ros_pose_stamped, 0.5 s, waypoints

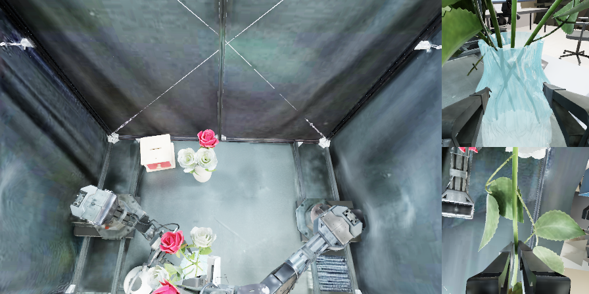R -236 100 453, 7 97 -22, -99 4 -15, 2. L -183 124 145, -59 -81 -2, -81 59 -1, 61. Camera -175 4 1149, 44 -1 -90, 2 -100 2
right_pose: {position: {x: -0.2362, y: 0.1001, z: 0.4530}, orientation: {x: -0.575, y: 0.530, z: 0.389, w: 0.487}}
right_gripper: {position: 0.0020}
left_pose: {position: {x: -0.1833, y: 0.1236, z: 0.1451}, orientation: {x: 0.320, y: -0.637, z: 0.319, w: 0.624}}
left_gripper: {position: 0.0610}

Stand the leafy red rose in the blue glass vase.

right_pose: {position: {x: -0.2502, y: 0.0919, z: 0.3346}, orientation: {x: -0.591, y: 0.496, z: 0.358, w: 0.526}}
right_gripper: {position: 0.0000}
left_pose: {position: {x: -0.1833, y: 0.1236, z: 0.1452}, orientation: {x: 0.319, y: -0.637, z: 0.320, w: 0.625}}
